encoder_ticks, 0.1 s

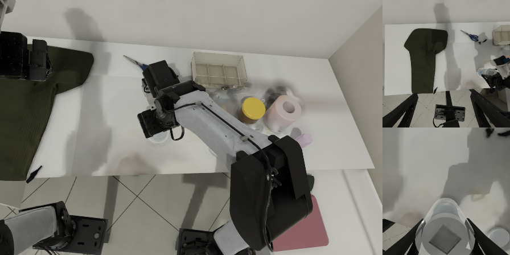R joints 35 99 69 -44 0 1, 307 11 89, 23 16 -96, 55 -84 -1, 72. L joints 19 75 97 -85 7 10, 261 272 319, 47 4 -88, 13 -99 2, 93. Camera -5 -5 699, 46 -12 -88, 10 -98 18
2441,3178,2839,1546,2051,2061,72,2269,2906,3156,1085,2128,2164,93

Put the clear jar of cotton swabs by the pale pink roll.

2389,3084,2765,1551,2060,2071,32,2269,2906,3156,1085,2128,2164,95
